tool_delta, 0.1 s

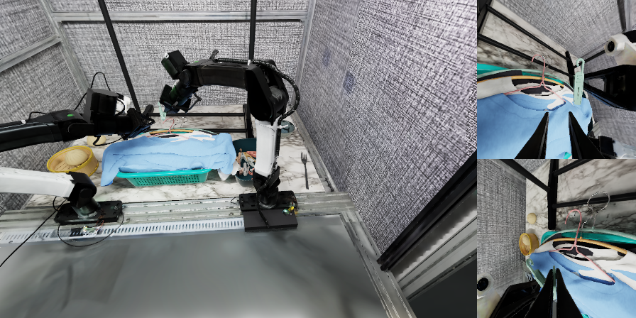R -267 427 757, -62 72 30, 78 62 12, 3. L -319 445 691, 47 46 75, 73 -68 -5, 26. Camera 669, 0 66 75, 100 0 0

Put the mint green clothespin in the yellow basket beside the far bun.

R501497505501501500497 L507517501493509496499
